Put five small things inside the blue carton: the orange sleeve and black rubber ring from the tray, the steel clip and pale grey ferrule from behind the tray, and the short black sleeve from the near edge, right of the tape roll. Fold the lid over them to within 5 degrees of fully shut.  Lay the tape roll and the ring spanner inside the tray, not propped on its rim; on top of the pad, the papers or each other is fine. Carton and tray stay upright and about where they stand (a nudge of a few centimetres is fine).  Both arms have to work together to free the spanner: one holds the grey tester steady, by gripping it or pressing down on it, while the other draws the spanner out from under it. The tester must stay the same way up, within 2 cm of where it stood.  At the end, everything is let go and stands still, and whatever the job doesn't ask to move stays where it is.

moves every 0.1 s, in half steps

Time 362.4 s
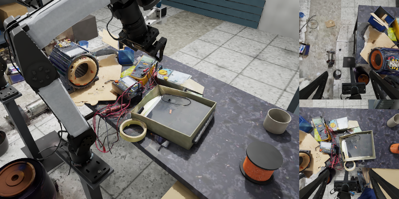C539 R500585408527589535576502435095 L369586519531589533576498435095

R504514492501498494494
R510528486500496490494
R513546476503494483488
R522548472506492474490
R525550473507490468486
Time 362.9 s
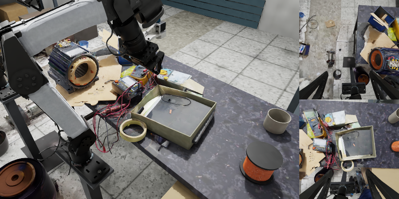C539 R500596403529590533576499435079 L369586519531589533576498435095

R527548479506486464491
R527548483506486464488
R527548483506486464492
R525548483505486465488
R523548484504486463492
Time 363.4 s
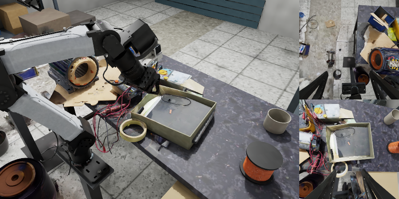C539 R502611395541585534578487438060 L369586519531589533576498435095

R519548489503486466489
R519548489503486469493
R519550492502488474489
R517552493500488478492
R513556498498488487494
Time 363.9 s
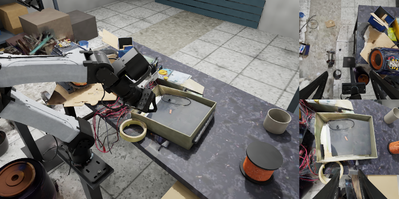C539 R502627390547582533579478442044 L369586519531589533576498435095

R510556498498490494500
R512532504499490496500
R509532506498492501500
R506532508499492506500
R501540504498494511500
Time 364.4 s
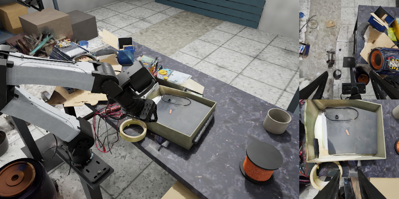C539 R503636389543585530581478445043 L369586519531589533576498435095

R498528504500494507500
R499522506502496506500
R497520507502496506500
R496522505500496510500
R495522506500496510500
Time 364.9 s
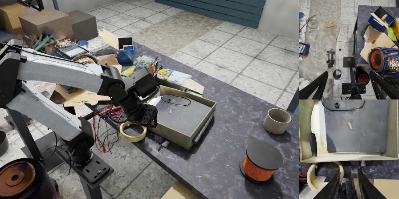C539 R502642389537589528582483446043 L369586519531589533576498435095

R495518506501496509500
R496510505503496505500
R496510505503496505500
R496512505502496506500
R495514506502496506500
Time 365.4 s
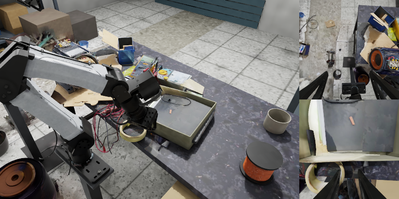C539 R502645388533591527583486446043 L369586519531589533576498435095

R496508508502496503500
R497502507
R497500507
R497500507
R497502507
R497502507
R497502507
R496502508
R495502506
R496502505
R496502505
R495502506
R495502506
R496502505
R496502505
R495502506
R495502506
R495502506
R496502505
R496502505
R496502505
R495502506
R495502506
R495502506
R497500507
R497500507
R494512502502496506500
R489524498499496513500
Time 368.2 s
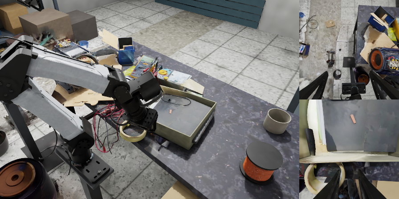C539 R501646388531591526584487447043 L369586519531589533576498435095

R485534496497496517500
R482534495497498519500
R485526496499498516500
R484522499499498513500
R486518500499498513500
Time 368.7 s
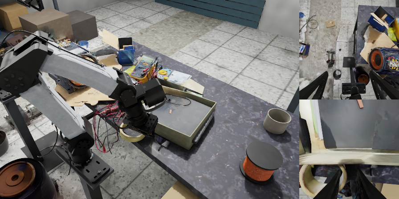C539 R499652387522595523584493447043 L369586519531589533576498435095

R486520500499498513500
R483520500499498513500
R487512502501498509500
R488512501501498509500
R486514500500498510500
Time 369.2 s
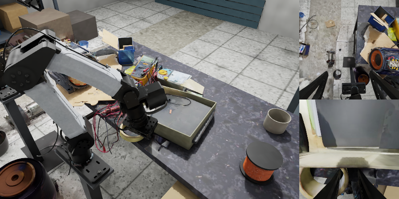C539 R498654386517596521585497447043 L369586519531589533576498435095

R487512502501498509500
R490506502502498506500
R492504503
R492504503
R492504503
R492502503
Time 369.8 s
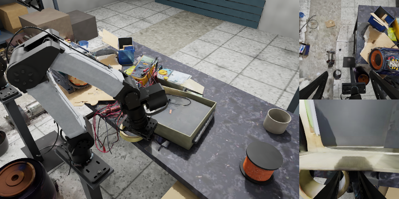C539 R498655386515597521585498447043 L369586519531589533576498435095

R492502503502498503494
R492502503502498503494
R494502502502498503488
R494502502502498503488
R494502502501498502488
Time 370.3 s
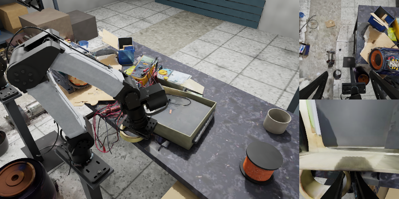C539 R497655387515596522585499447026 L369586519531589533576498435095

R493502500501498502488
R493502500501498502488
R494502499501498502489
R496500501501498502491
R496500501501498502494
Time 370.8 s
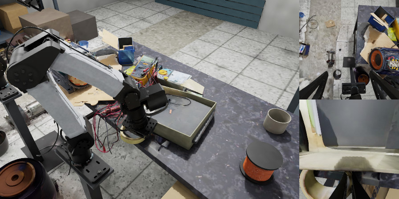C539 R497656387515596522585499448010 L369586519531589533576498435095

R496500501501500502494
R496500501501500502495
R496500501501500502504
R496500501
R496500501
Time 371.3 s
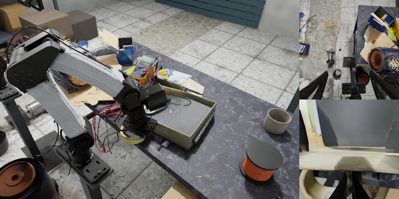C539 R497656387515596522585499448010 L369586519531589533576498435095

R496500501
R496500501
R496500501
R496500501
R496500501
R496500501
R494500499
R496500498
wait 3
R493490490
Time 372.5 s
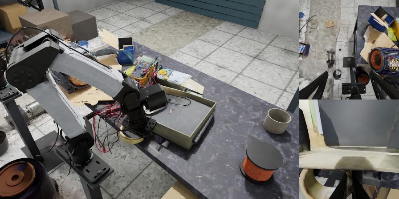C539 R497656387514596523585500448010 L369586519531589533576498435095

R486478480
R485450479
R489428484
R495402493
R502386499
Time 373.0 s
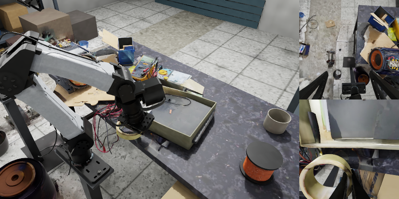C539 R495644384515596523585499447010 L369586519531589533576498435095

R512392506
R521406512
R539438521
R555464527498498504500
R567484534500498500500
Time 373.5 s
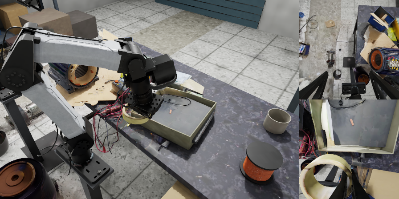C539 R502630386513597522585500448010 L369586519531589533576498435095

R578488538
R589486543501502492500
R598484546504502488500
R600484545502502486500
R601486544502502486500
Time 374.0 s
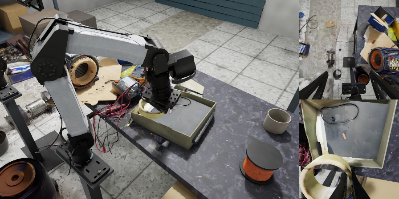C539 R516630393513597523586501448010 L369586519531589533576498435095

R600486545502502486500
R600488545501502487500
R599488543501502487500
R600488542501502487500
R597490542501502487500
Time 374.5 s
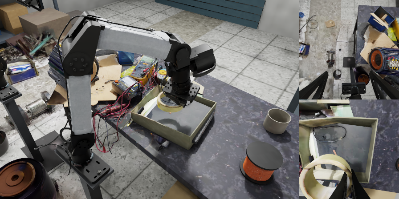C539 R532629401515596524586499448010 L369586519531589533576498435095

R597490542499502488500
R593502542499502488500
R589514540499502488500
R569538530499502491500
R555546523497502492500
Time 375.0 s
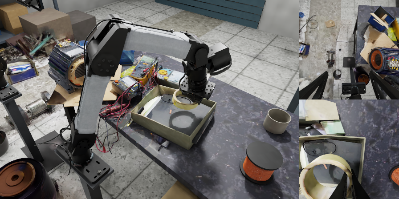C539 R545633407517595525586498448010 L369586519531589533576498435095

R544544518499502491500
R536526514498502490500
R530526511498502490500
R523530508497502492500
R519538506497502495500
